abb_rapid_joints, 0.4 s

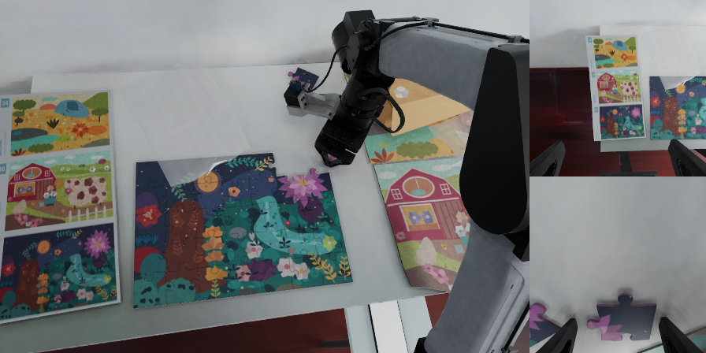R joints 3 122 85 -54 1 -51, 388 -213 13, -1 -1 -100, 80 -60 0, 76. L joints 13 76 97 -84 7 11, 275 272 316, 47 -2 -88, 0 -100 2, 95. Camera 78 12 582, 41 -13 -90, -13 -99 8
T_ROB_R: MoveAbsJ [2.5,121.7,84.5,-53.5,0.6,-50.9], vmax, fine, tool0;
T_ROB_R: g_MoveTo 76.2;
T_ROB_L: MoveAbsJ [12.7,76.4,97.2,-83.5,7.1,10.8], vmax, fine, tool0;
T_ROB_L: g_MoveTo 94.6;

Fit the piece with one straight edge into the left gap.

T_ROB_R: MoveAbsJ [2.5,122.0,84.7,-53.5,0.6,-50.9], vmax, fine, tool0;
T_ROB_R: g_MoveTo 52.7;
